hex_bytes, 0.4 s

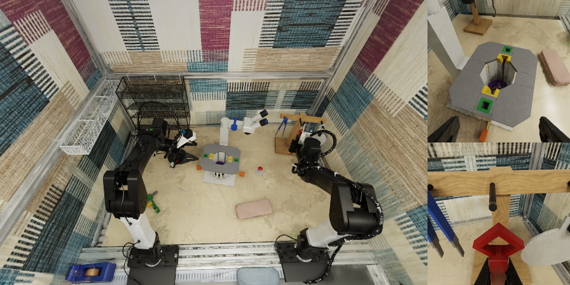R 418 681 583, 23 24 94, 97 1 -24, 14. L -91 655 486, 87 48 11, 13 0 -99, 80. Camera 884, -1 77 63, 100 1 0

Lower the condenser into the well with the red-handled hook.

8077F88297F37EB7F1FFF800800800800800800248
